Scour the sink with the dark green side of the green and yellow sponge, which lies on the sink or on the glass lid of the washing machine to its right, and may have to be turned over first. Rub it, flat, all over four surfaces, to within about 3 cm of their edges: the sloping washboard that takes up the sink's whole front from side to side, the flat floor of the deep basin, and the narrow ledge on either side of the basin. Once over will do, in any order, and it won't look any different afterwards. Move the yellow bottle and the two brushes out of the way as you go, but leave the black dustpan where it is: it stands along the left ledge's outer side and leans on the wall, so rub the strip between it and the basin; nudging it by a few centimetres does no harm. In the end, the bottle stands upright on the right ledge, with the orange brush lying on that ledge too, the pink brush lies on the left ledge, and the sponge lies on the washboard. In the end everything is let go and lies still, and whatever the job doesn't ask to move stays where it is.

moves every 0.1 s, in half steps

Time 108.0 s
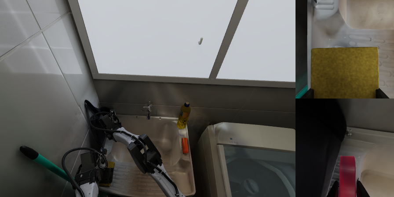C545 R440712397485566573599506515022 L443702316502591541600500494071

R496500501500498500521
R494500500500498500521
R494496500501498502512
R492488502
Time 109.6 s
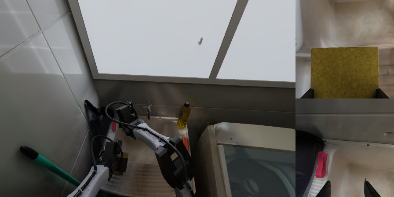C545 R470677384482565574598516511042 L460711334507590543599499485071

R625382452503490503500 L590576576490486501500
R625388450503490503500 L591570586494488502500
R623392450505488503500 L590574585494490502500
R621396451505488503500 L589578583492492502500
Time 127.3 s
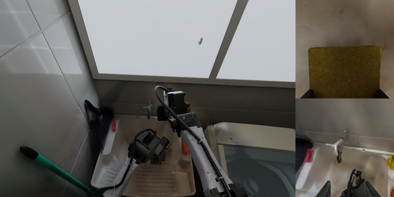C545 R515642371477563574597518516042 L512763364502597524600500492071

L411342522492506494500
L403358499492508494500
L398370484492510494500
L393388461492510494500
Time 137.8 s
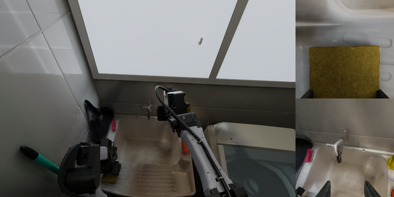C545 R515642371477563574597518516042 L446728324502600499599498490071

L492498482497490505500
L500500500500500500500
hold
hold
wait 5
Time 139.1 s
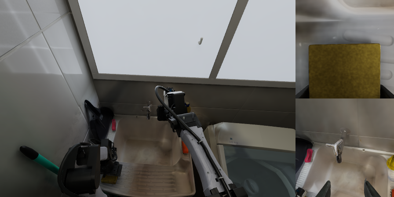C545 R515642371477563574597518516042 L446728323502600498600498491087

L496476506
L491454505
L489426518509500501500
L488406540515500501500
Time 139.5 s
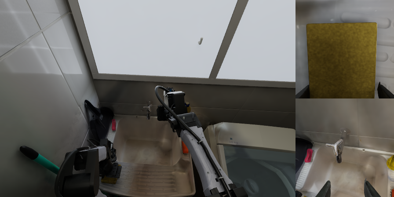C545 R515642371477563574597518516042 L446722318503600492600496491087

L488392540518500503500
L487386531518500503500
L479376519518500503500
L468368512516500503500
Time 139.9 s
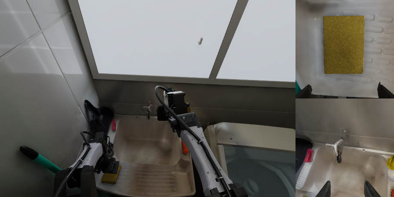C545 R515642371477563574597518516042 L445705317503600492600496492087

L466386513516502503500
L470408518518504503500
L480444517513504502500
L487466517511504503500
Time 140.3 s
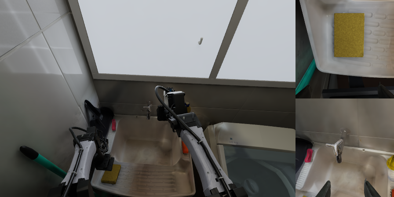C545 R515642371477563574597518516042 L442693317503600495600496492087

L491478518511502503500
L492480515511502503500
L493480517511500503500
L493480517511500503500
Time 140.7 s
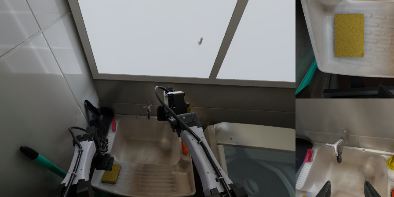C545 R515642371477563574597518516042 L441692318503600496600497491087

L494484514509500501500
L496490508
L499496503
hold
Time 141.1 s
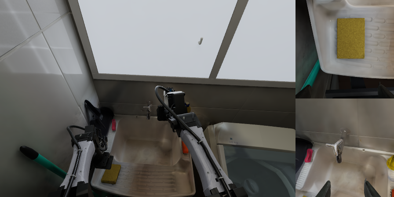C545 R515642371477563574597518516042 L441691319502600499600498491087

hold
hold
hold
hold
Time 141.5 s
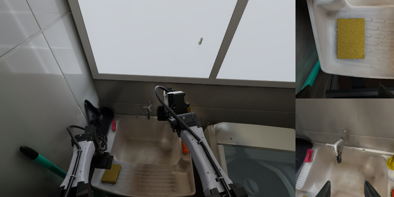C545 R515642371477563574597518516042 L441691319502600499600498491087

hold
hold
hold
hold
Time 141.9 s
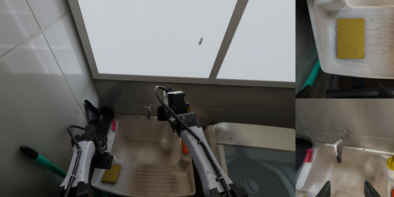C545 R515642371477563574597518516042 L441691319502600499600498491087

hold
hold
hold
hold
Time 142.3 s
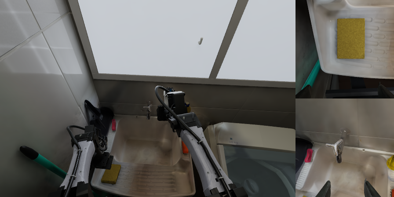C545 R515642371477563574597518516042 L441691319502600499600498491087

done
